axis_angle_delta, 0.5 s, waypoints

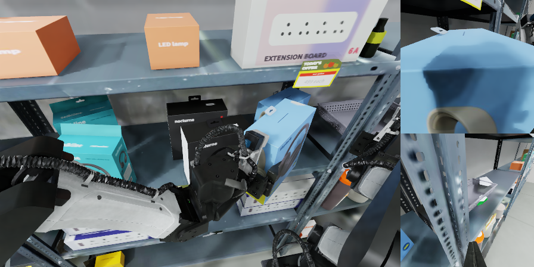R 216 -578 203, 63 -75 -19, -77 -64 -1, 0. L 203 -237 207, 58 -82 -2, -82 -58 2, 76. Camera -81 -36 547, 75 -13 -65, -17 -99 0

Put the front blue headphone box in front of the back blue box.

right position: 0.0 0.0 0.0
left position: 6.2 -11.1 -1.7; rotation: 0.64 0.03 -0.77 5.5; gripper: 6.4
